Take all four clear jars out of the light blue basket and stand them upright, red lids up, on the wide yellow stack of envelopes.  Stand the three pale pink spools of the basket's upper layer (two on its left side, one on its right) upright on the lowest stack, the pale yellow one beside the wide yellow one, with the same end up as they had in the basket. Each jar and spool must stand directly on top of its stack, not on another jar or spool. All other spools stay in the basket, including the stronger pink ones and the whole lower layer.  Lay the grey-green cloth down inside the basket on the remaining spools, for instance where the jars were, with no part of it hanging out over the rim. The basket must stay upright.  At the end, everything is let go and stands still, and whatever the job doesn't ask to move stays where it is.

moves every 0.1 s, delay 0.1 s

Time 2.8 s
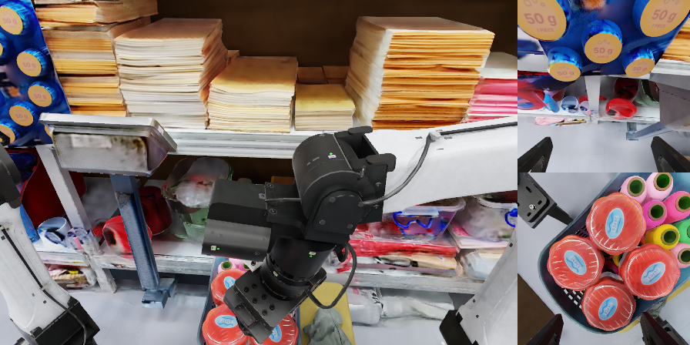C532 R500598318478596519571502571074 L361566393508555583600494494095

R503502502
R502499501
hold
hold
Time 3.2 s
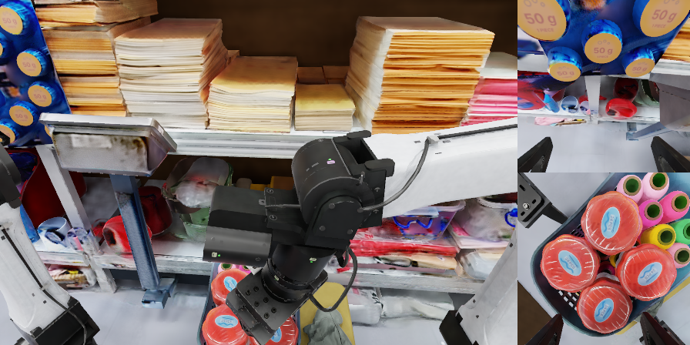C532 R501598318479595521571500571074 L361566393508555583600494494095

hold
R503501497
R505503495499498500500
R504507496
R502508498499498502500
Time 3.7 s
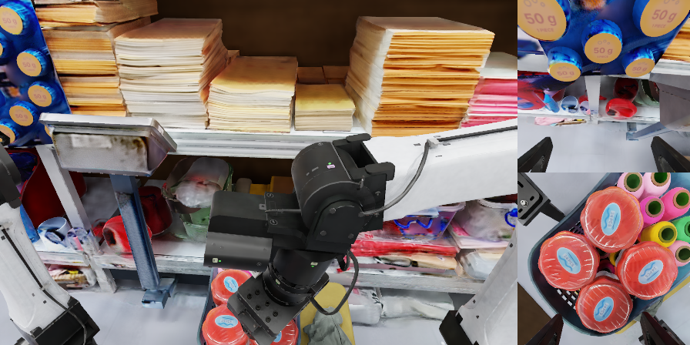C532 R502599318480596521570499571074 L361566393508555583600494494095

R498507498499498503500
R496506498499499504500
R495506498499499504500
R495507498499499504500
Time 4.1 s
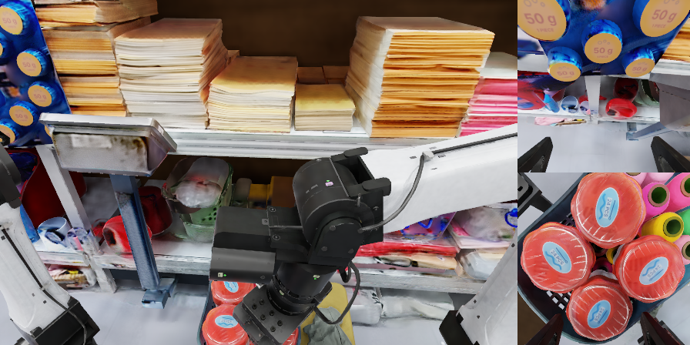C532 R503603317481596521570498571074 L361566393508555583600494494095

R496507498499499504500
R496506498499499504500
R496504498499499504500
R495502498499499503500
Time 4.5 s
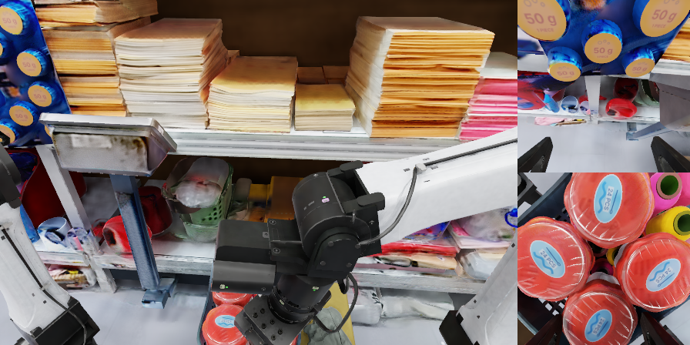C532 R503607317482596521570498571074 L361566393508555583600494494095

R496501498499499503500
R496500498499499503500
R497500498
R497499498
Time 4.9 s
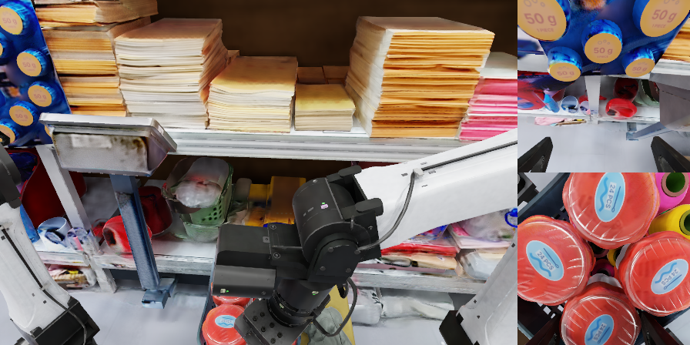C532 R503609317481596521570498571074 L361566393508555583600494494095

R497498498
R497498499
R497497499
R498497499
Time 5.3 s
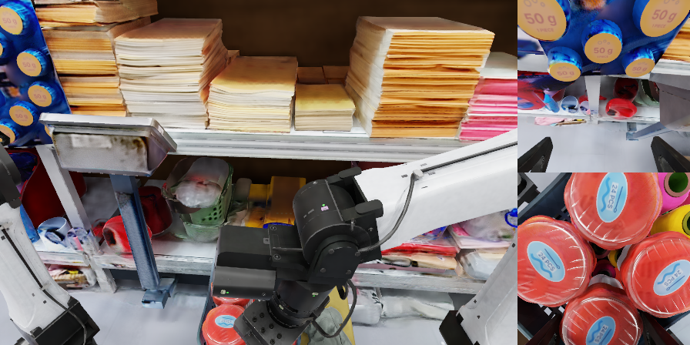C532 R503609317480596521570499572074 L361566393508555583600494494095

R499498499
hold
hold
hold
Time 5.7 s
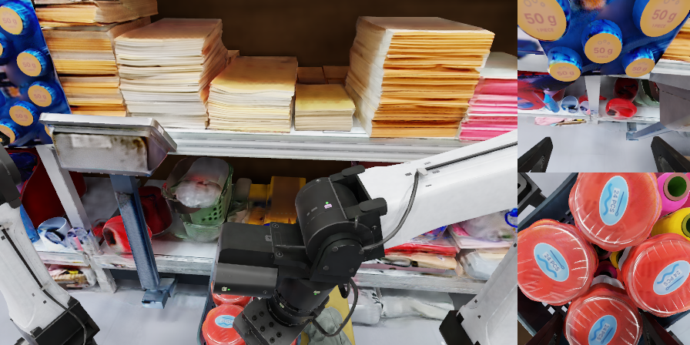C532 R502608317479595521570500572074 L361566393508555583600494494095

hold
R501501500500500499482
R502501500500500499482
R504497500500500498488
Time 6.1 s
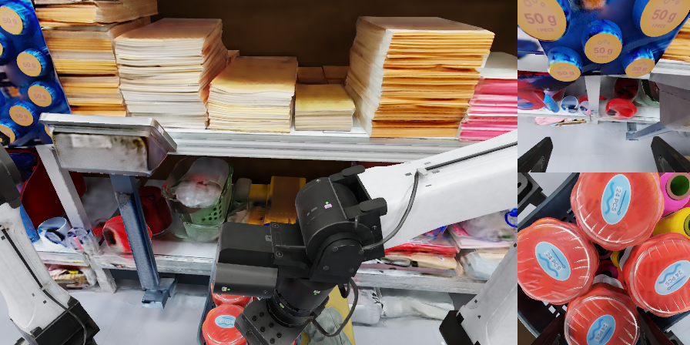C532 R502608317479595520569500572068 L361566393508555583600494494095

R506493501500500497489
R507485501500500496489
R506476501500500497490
R507470500500500497490
R508469501501500496490
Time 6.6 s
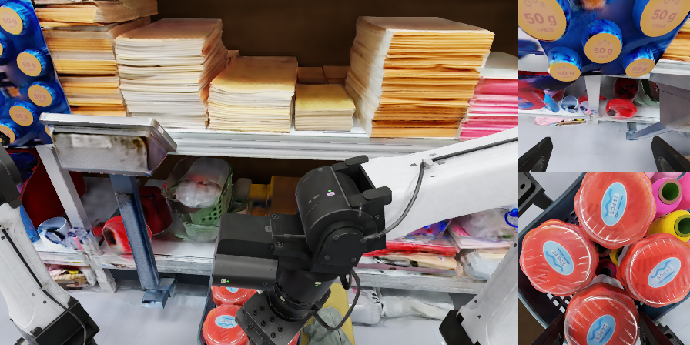C532 R503604317479596520569500572068 L361566393508555583600494494095

R507464501501499496490
R506460501501499497490
R500465503500497497490
R496473505500496497490
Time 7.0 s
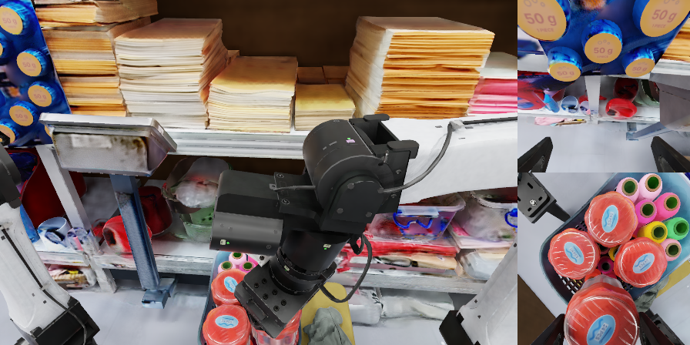C532 R503591317477595520568501573068 L361566393508555583600494494095

R487485514500495496490
R478491524501495496490
R469497535501496497490
R463499540501496498490
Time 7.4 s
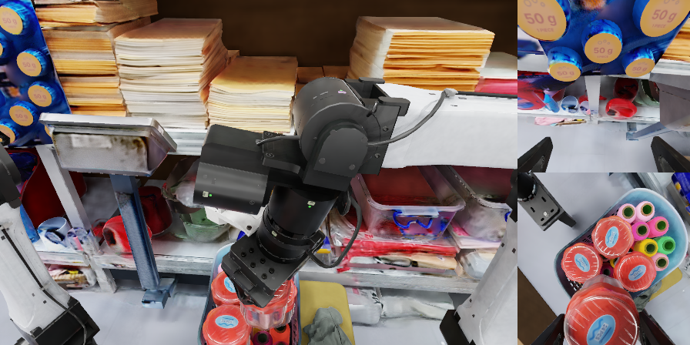C532 R498584321477595519566501575068 L361566393508555583600494494095

R464504539500497499490
R464506536500497501490
R473511523500498502490
R479514514
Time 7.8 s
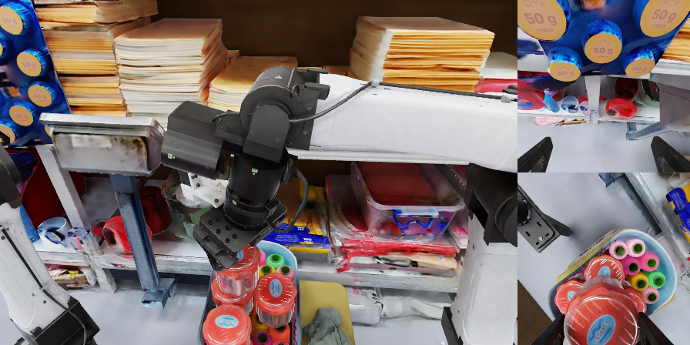C532 R488586334478596519566500575068 L361566393508555583600494494095

R489518505500499501490
R496524502500500498490
R498519501
R496509502
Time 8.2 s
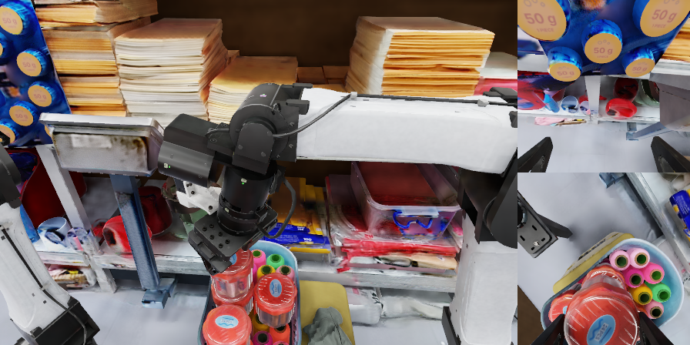C532 R487592336480596519565499576068 L361566393508555583600494494095

R494502503
R495502503
R496502502
R497502502
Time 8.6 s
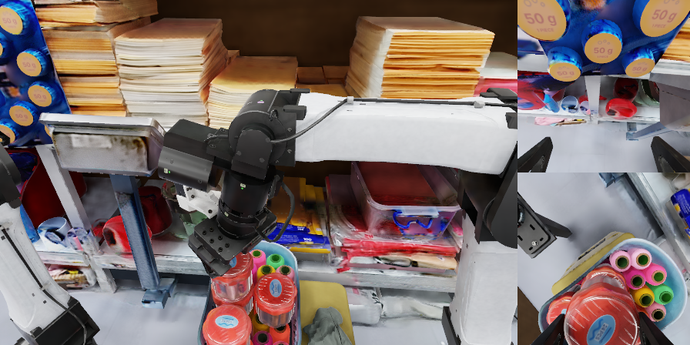C532 R486592336478596519565500576068 L361566393508555583600494494095

R498502502
R498503502
R499503501
R499503501
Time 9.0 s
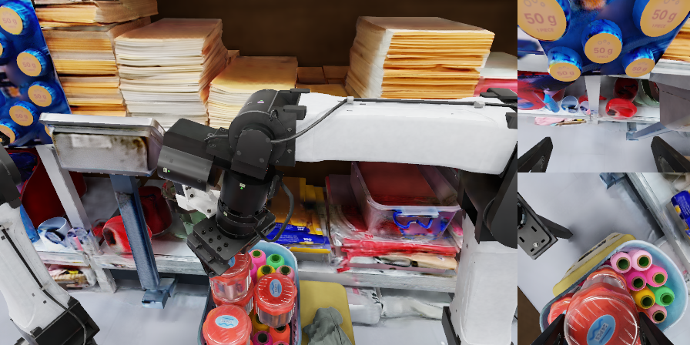C532 R485592336477596519565500576068 L361566393508555583600494494095

R500503501
R500503501
R500502501
hold
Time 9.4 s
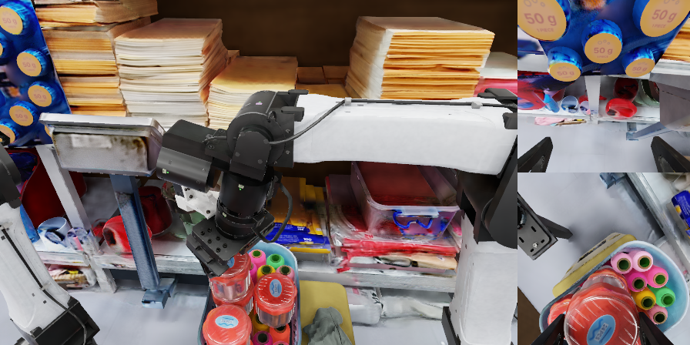C532 R485592336478596519565500576068 L361566393508555583600494494095

hold
hold
hold
R498498502501501501523
R496497503501501503523
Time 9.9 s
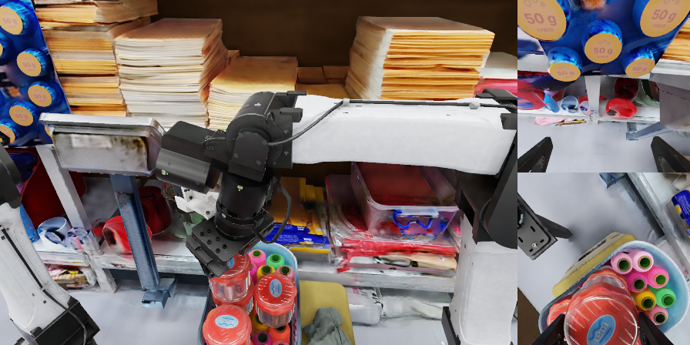C532 R485592336478596519565500576073 L361566393508555583600494494095

R490494506505501508516
R485491509509502513500
R485486509514502520500
R485475508518502527500
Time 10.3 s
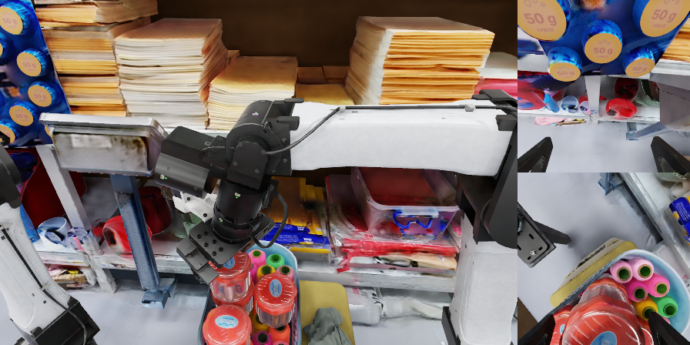C532 R483595338475594524566498575089 L361566393508555583600494494095

R487467505521502532500
R485462503522502534500
R486465503522502534500
R487467504522502534500
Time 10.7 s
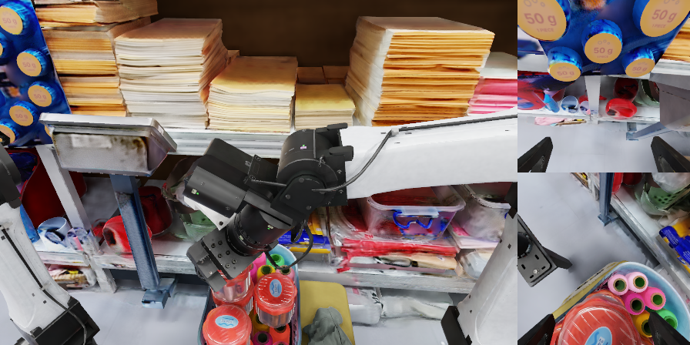C532 R483592339453577542566499575089 L361566393508555583600494494095

R489468503522502534500
R489465502522502535500
R489460501522502537500
R491458501522502538500
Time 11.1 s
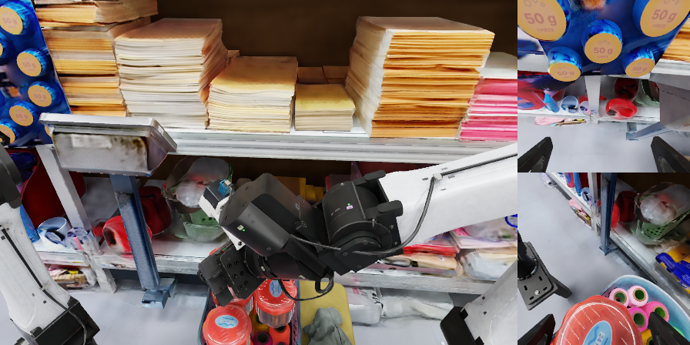C532 R484593339439558554566500575089 L361566393508555583600494494095

R494460500521501538500
R497462499520501537500
R499474497517500531500
R500484496514500525500
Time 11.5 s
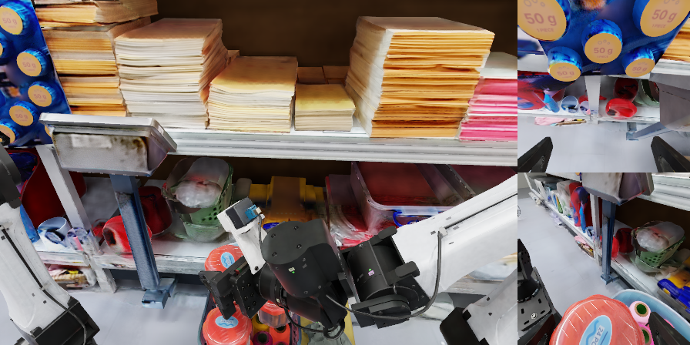C532 R484593339428529563566501575089 L361566393508555583600494494095

R500500496509499514491
R500511495505499504491
R499501496502499504494
R498493496501498504500
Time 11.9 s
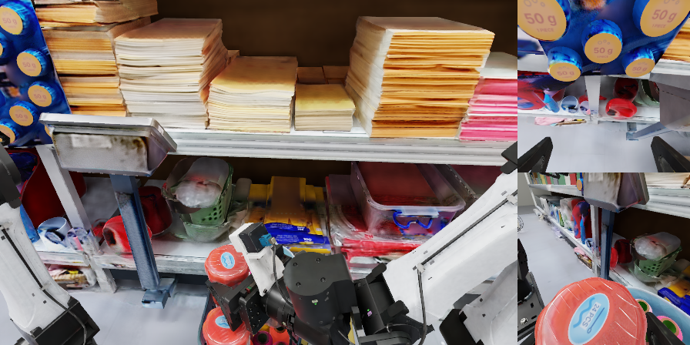C532 R485599338426519565566498575081 L361566393508555583600494494095

R498490496501498505500
R498491496501498504500
R498492496501498504500
R499493496500498503500
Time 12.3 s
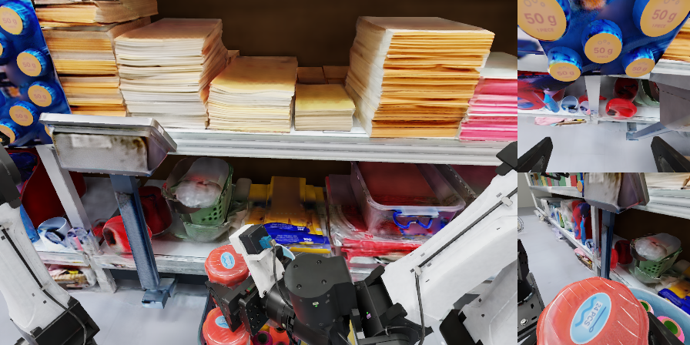C532 R485598338426518565566499575080 L361566393508555583600494494095

R499494496500499503500
R499495497
R499496498
R500497500
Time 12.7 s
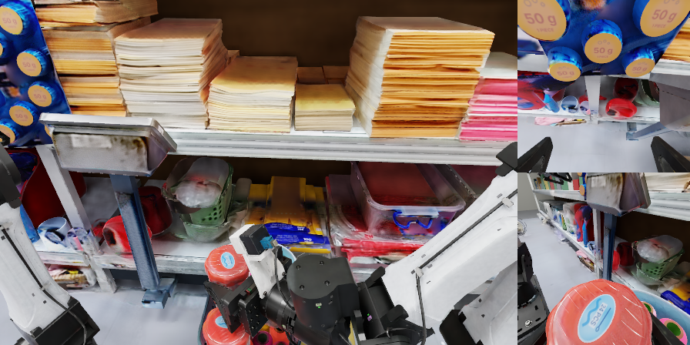C532 R484597337425516564565500576080 L361566393508555583600494494095

hold
hold
hold
R501501500500500499476
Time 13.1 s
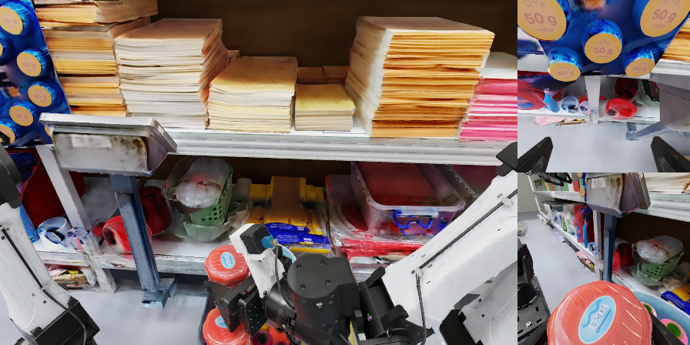C532 R484597337425516564565500576080 L361566393508555583600494494095

R501504500500500497476
R503500501500500494487
R504496501501499491489
R505477508500500491489
